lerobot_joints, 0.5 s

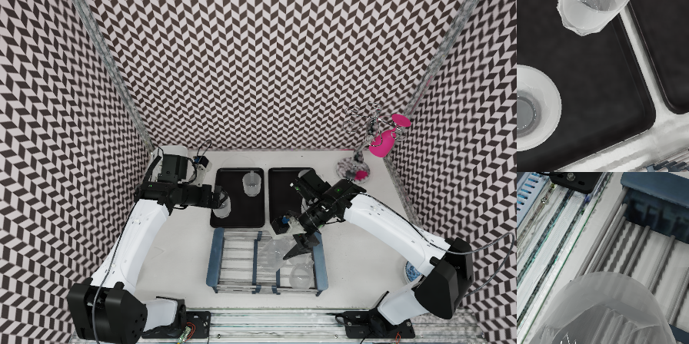R joints 40 89 80 -66 -46 -67, 161 -8 222, -33 67 -67, 91 42 -4, 66. L joints -7 75 72 -50 23 0, 326 201 232, 47 -46 -75, -34 -88 33, 91. Camera -112 52 887, 63 0 -78, 0 -100 0
{"right_j1.pos": 40.3, "right_j2.pos": 88.6, "right_j3.pos": 80.3, "right_j4.pos": -66.3, "right_j5.pos": -45.8, "right_j6.pos": -66.8, "right_grip.pos": 72, "left_j1.pos": -7.2, "left_j2.pos": 75.4, "left_j3.pos": 71.5, "left_j4.pos": -50.2, "left_j5.pos": 23.3, "left_j6.pos": -0.2, "left_grip.pos": 100}

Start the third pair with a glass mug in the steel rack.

{"right_j1.pos": 49.6, "right_j2.pos": 95.1, "right_j3.pos": 90.0, "right_j4.pos": -77.0, "right_j5.pos": -27.5, "right_j6.pos": -74.8, "right_grip.pos": 27, "left_j1.pos": -13.3, "left_j2.pos": 87.7, "left_j3.pos": 81.8, "left_j4.pos": -61.3, "left_j5.pos": 2.5, "left_j6.pos": 1.1, "left_grip.pos": 100}
